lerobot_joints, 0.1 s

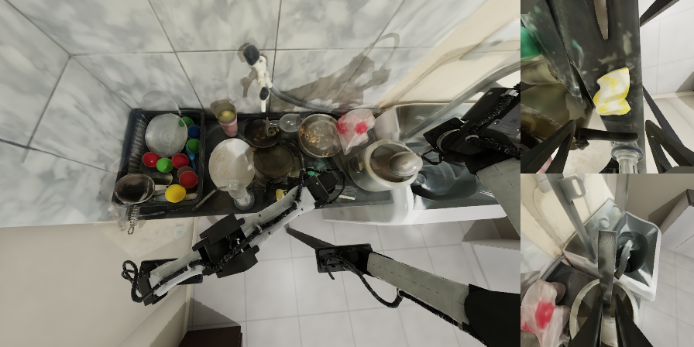R joints -23 89 72 -27 35 26, 347 -564 301, 31 -76 -57, -91 -41 4, 16. L joints -64 151 131 -69 -5 41, 237 -135 52, 9 4 -100, -96 26 -8, 94. Camera 172 10 666, 27 -5 -96, -6 -100 3
{"right_j1.pos": -23.4, "right_j2.pos": 89.1, "right_j3.pos": 72.3, "right_j4.pos": -27.5, "right_j5.pos": 34.8, "right_j6.pos": 26.1, "right_grip.pos": 17, "left_j1.pos": -63.8, "left_j2.pos": 151.2, "left_j3.pos": 130.8, "left_j4.pos": -69.2, "left_j5.pos": -5.4, "left_j6.pos": 41.1, "left_grip.pos": 100}

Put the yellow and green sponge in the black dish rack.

{"right_j1.pos": -24.4, "right_j2.pos": 90.8, "right_j3.pos": 74.2, "right_j4.pos": -24.3, "right_j5.pos": 37.8, "right_j6.pos": 26.7, "right_grip.pos": 0, "left_j1.pos": -63.2, "left_j2.pos": 152.7, "left_j3.pos": 131.5, "left_j4.pos": -69.0, "left_j5.pos": -3.0, "left_j6.pos": 43.8, "left_grip.pos": 100}
